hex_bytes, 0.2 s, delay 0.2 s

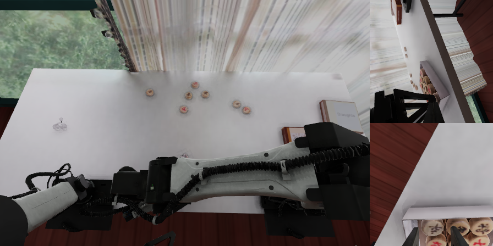R -52 575 40, -6 100 0, -50 -3 86, 34. L -41 550 -65, 60 46 65, -32 89 -33, 0. Camera 614, -1 91 41, 100 1 0

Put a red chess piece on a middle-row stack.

800800800800800800A33800800800800800800FFF
